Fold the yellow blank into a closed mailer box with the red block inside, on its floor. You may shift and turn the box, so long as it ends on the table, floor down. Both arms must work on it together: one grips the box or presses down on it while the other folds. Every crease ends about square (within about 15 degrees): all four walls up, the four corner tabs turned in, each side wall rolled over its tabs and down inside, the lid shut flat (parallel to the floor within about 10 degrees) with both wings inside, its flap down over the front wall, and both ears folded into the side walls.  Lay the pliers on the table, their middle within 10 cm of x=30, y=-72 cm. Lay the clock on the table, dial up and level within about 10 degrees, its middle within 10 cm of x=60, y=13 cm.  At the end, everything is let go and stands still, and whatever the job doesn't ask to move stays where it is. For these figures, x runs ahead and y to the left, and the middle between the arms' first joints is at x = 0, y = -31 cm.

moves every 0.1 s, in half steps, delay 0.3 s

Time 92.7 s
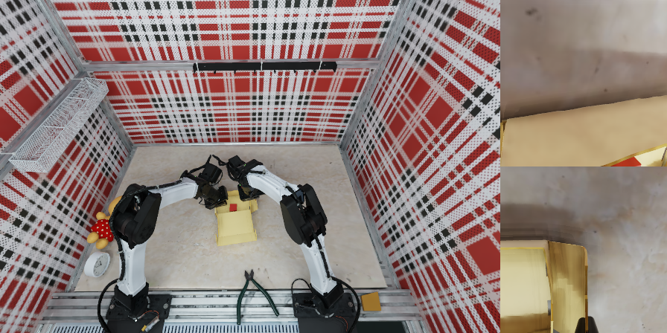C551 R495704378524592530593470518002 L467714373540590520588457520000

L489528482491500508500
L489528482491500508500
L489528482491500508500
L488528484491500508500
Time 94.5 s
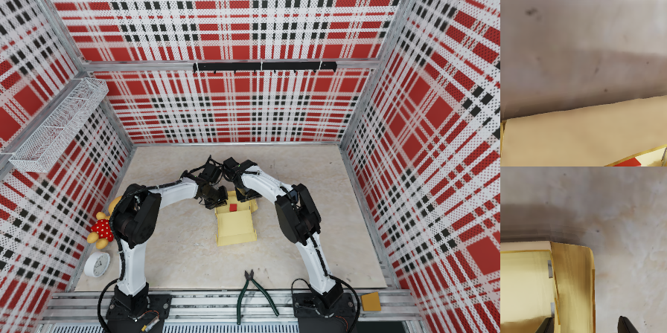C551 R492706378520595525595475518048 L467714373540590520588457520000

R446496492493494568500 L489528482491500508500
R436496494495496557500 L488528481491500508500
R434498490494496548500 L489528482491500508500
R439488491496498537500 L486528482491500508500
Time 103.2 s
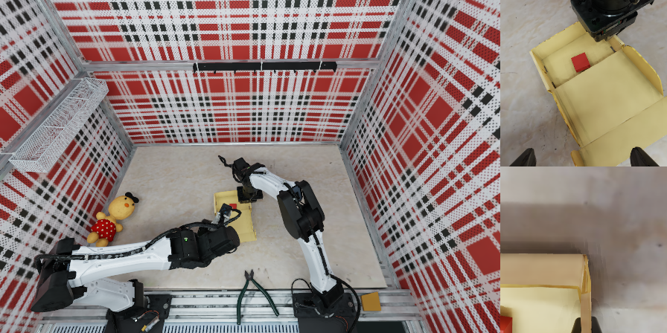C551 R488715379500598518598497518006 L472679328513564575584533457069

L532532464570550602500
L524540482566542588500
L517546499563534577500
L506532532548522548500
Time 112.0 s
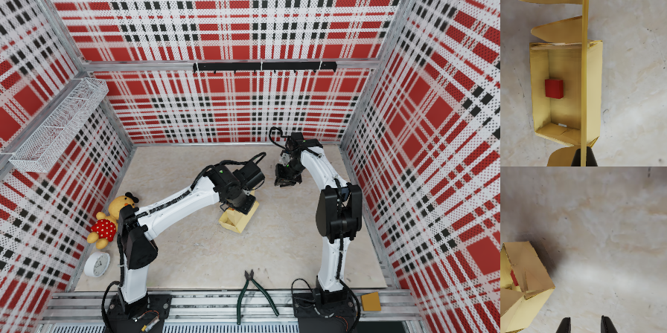C551 R515686382468594508595532504024 L488674348514595528587502450002

R469502505497518495500 L466502502464508444498
R472502504497518495500 L467500500464512436498
R472502507498516496500 L473516500459514432498
R473502506498516496500 L477532501456516429498
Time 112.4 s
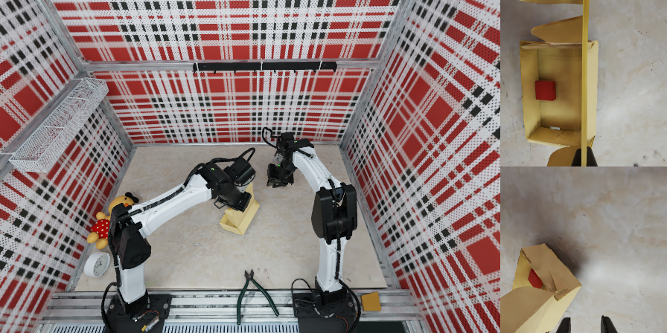C551 R509685381468595507595532499024 L484676351530594519587482453002

R475502504498516496500 L479540500456516426498
R475504507500514494500 L477536496457516422498
R481504507500512494500 L481534491460516422498
R485504508500512494500 L483536493462514423498
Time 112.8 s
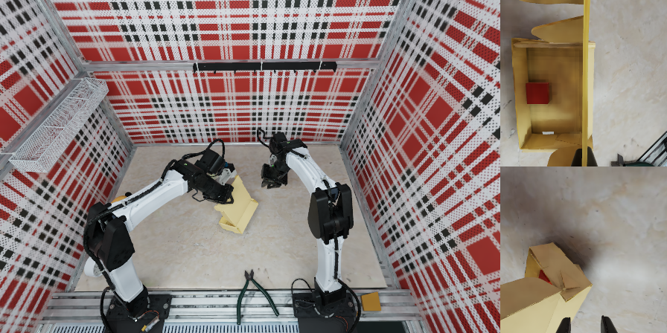C551 R504686380468595506594532493024 L475680355558581504576448460002

R489504509500510494500 L490546491462514429498
R491502508501510496500 L492554488462512431498
R492504506501508493500 L489558485464508447498
R490504502501508493500 L485560484465504458498
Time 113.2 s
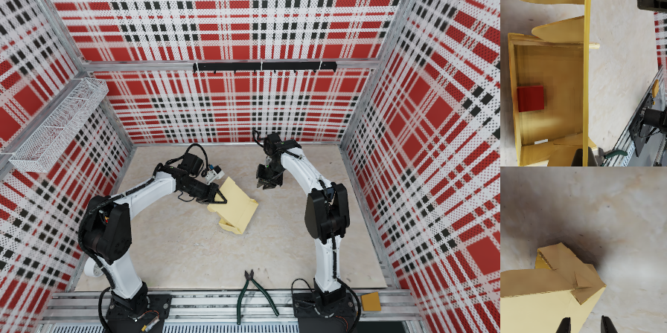C551 R500686380468595505594532490024 L470686358581557492553421470002

R496504504501508493500 L488542484474504472498
R500504506502506494500 L493532481482504481498
R506504508502506494500 L495526479487504491498
R506504508502506494500 L496524480487502494498
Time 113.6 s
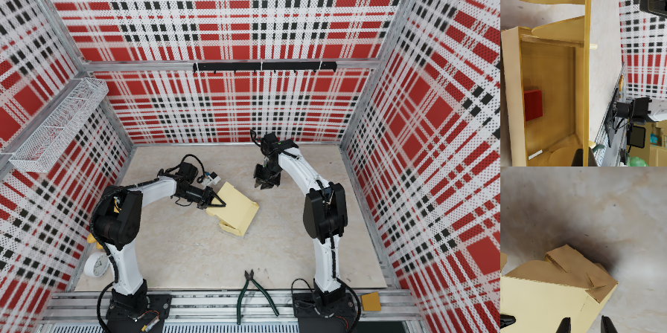C551 R498686380469595504594532489024 L468693359592537485534408481002

R506504508502506494500 L495524482486502495498
R506504508502506494500 L493524481486502495498
R505504507502504494500 L493522483487502497498
R502502507 L494520486489500501498
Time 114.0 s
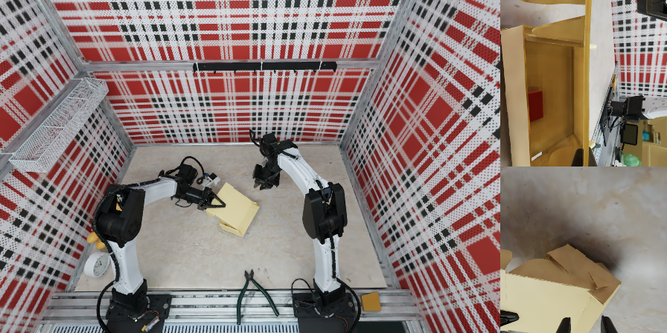C551 R498686380469595505594531488024 L468693358593534484531407480002

R499502504 L494514492495500503498
R499498504 L496512496496500504498
R497498503 L497510497496498504498
L497510500496498504498
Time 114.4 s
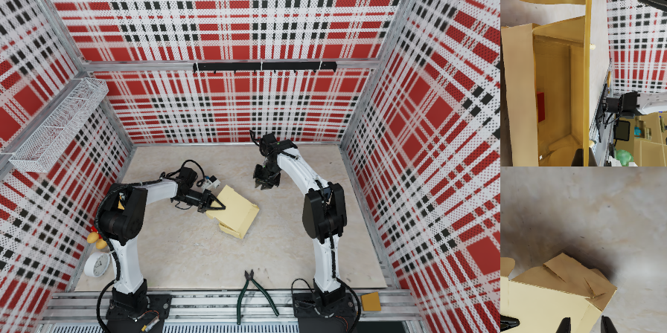C551 R499687381472596505595529486024 L468694357594530482527405483002

L497508500498498506498
L497508500498498506498
L497506500498498506498
L497506500496498504498
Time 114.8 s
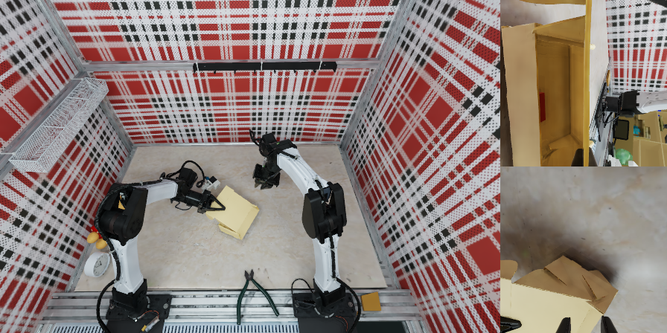C551 R499687381472596506595529486024 L468695356594530481527405483002

L497506500
L497506500
L497506500
L497504500
L497504500
L497504500
L497504500
L500504500
L499504501
R501500499500500500476 L499504501499500504528
R501500499500500500476 L499504501499500504528
R501500499500500500492 L503494500501502496520
L512470505509504484500
L513462506512504481500
L513464506510504480500
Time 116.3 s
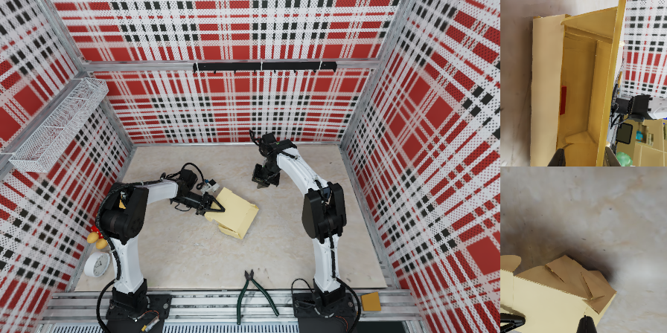C551 R499687381472596506595529486000 L466700355590539482538408490029

L513464503509504481500
L511468502507504483500
L507474501506504487500
L486470501504506493500
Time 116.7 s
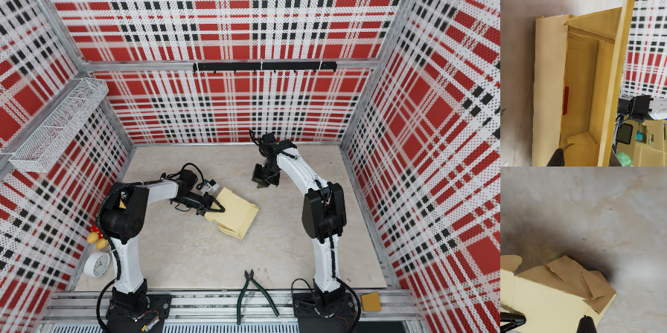C551 R499687381472596506595529486000 L466699356592536482534407488029

L466466502501506496500
R492496485500512500500 L444464512
R484492473500524497500 L430476513493504502500
R465500437494534495500 L426488517492502512500
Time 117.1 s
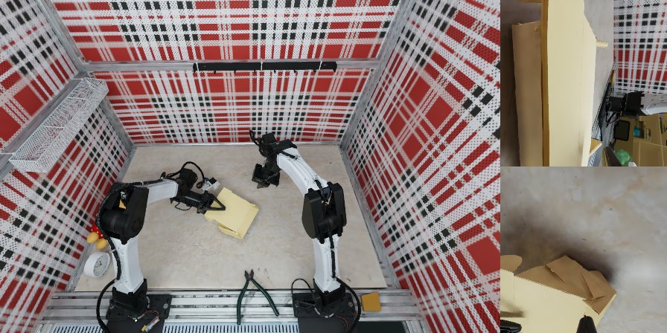C551 R499687381472596506595529486000 L466694358593532481529406483029

R451496416495542493500 L428492521494500519500
R451496411495538493500 L458498511504496547500
R456500420495536493500 L489502506514490571500
R473508446495526493500 L516494491522492581500
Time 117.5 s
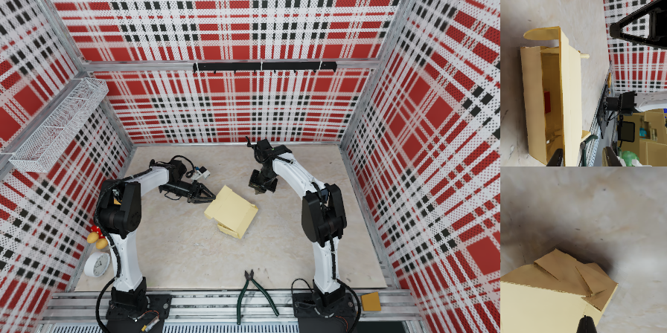C551 R494692372476597503594524475000 L455687365593533485529407478029

R482518460494518492500 L533472487530494580500
R495508482497512495500 L529488486522496562500
R501500493500510497500 L516514491510496549500
R504496501501506499500 L499530499502494534500
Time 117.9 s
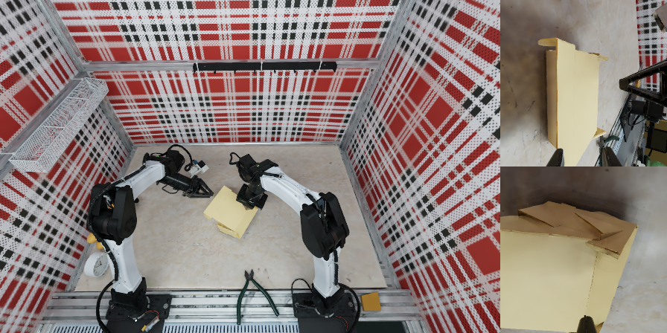C551 R487695359481598500592517464000 L458682364580560491554423467029

R506496500 L488526505499492526500
R506494500 L488518505498492517500
R506494500 L489514503498494514500
R506494500 L492512503498494511500
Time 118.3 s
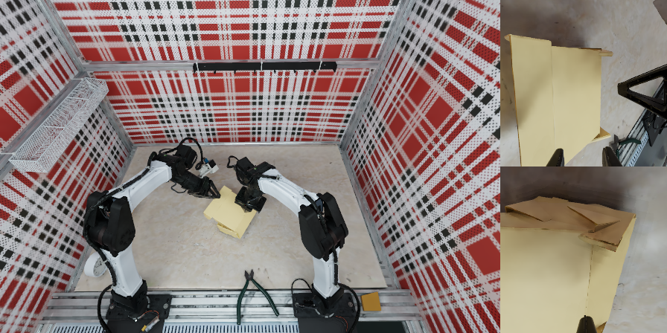C551 R488696359482598500591516461000 L462681362569572493565434462029

R504494498 L492512503498496511500
R504494498 L493510502498496509500
R503494497 L496508502498498506500
R501494499 L499508499
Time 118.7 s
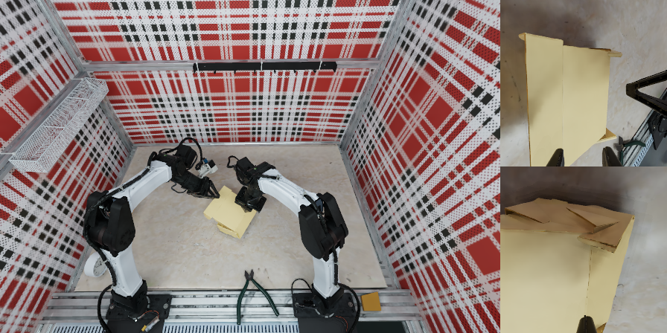C551 R488696359483599500590516460000 L460682363566575495568437464029

R501496499 L501506499
L501506499
L503504500
L503504500
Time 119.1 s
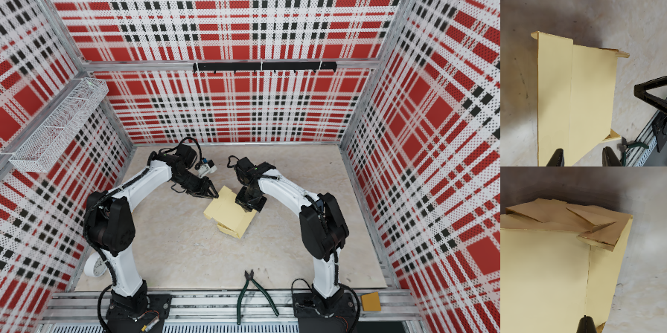C551 R488695359483598501590516460000 L460682363565576495570438465029

L503504500
hold
hold
hold
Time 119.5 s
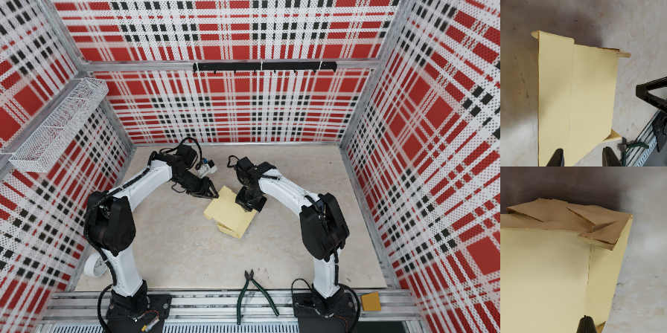C551 R488695359483598501590516460000 L460683363565576495570438465029

R519504514497508479500 L493486493487508467515
R540510527493514456500 L487472488472518435515
R535522542495516455500 L467478510461514409508
R526548540492514458500 L451484534456508396500
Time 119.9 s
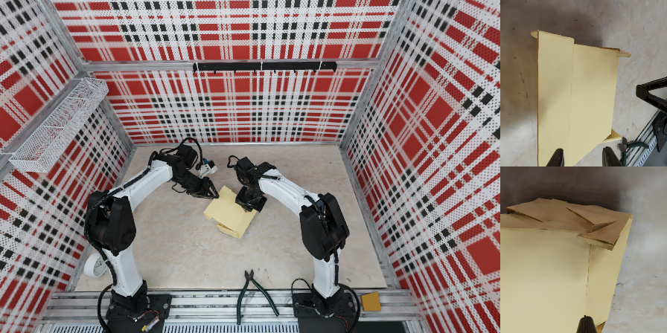C551 R489695359484599501590515460000 L461683362566575493568436465036

R523564513488508471500 L473520524464502414500
R517564499488504481500 L500544506475500435500
R511544497491502489500 L534522480489498461500
R507534498494502492500 L557496475501498474500
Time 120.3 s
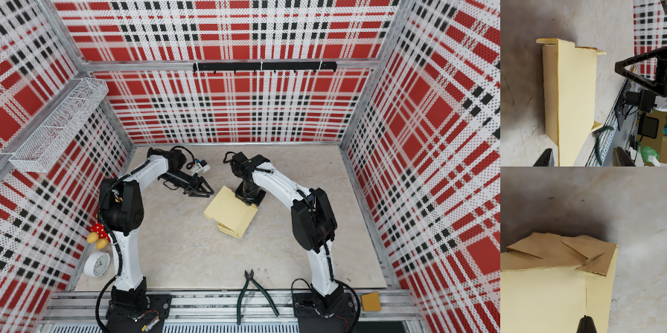C551 R492698366501600501589500454000 L452689370589540478536409480044

R504530501495502493500 L563488471505498483500
R503530500495500493500 L565478475509496487500
R503530500495500493500 L552480474505496488500
R503528500494500495500 L542490471500496492500
